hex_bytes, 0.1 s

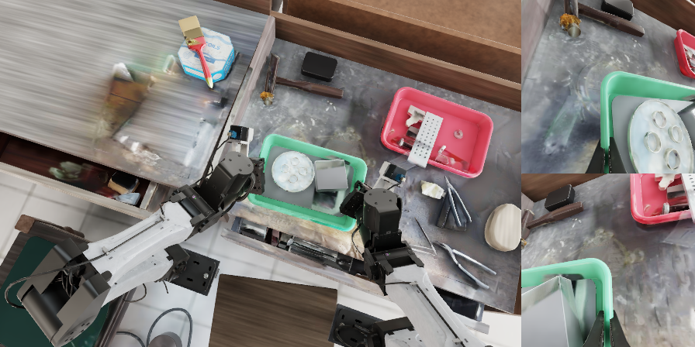R 230 827 214, 2 63 77, 89 34 -30, 7. L -1 817 269, 48 63 61, 88 -39 -28, 5. Camera 892, 0 96 28, 100 0 0

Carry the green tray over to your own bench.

7AD85F8347FC7ED80CFFF79B8078558047EE7F7FFF
